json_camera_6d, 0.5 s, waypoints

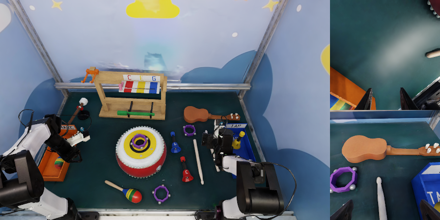R 251 127 952, 2 -31 95, 100 3 -2, 95. L -402 219 850, 25 64 73, 76 34 -56, 40. Camera 893, 1 -64 -77
{"right": {"position": [0.251, 0.127, 0.952], "rotation": [0.022, -0.950, -0.312, 0.999, 0.028, -0.017], "gripper": 0.095}, "left": {"position": [-0.402, 0.219, 0.850], "rotation": [0.601, -0.694, 0.398, 0.759, 0.339, -0.555], "gripper": 0.040}}

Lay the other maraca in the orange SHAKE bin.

{"right": {"position": [0.251, 0.127, 0.952], "rotation": [0.022, -0.950, -0.312, 0.999, 0.028, -0.017], "gripper": 0.095}, "left": {"position": [-0.335, 0.250, 0.828], "rotation": [0.865, -0.484, 0.134, 0.418, 0.546, -0.726], "gripper": 0.041}}
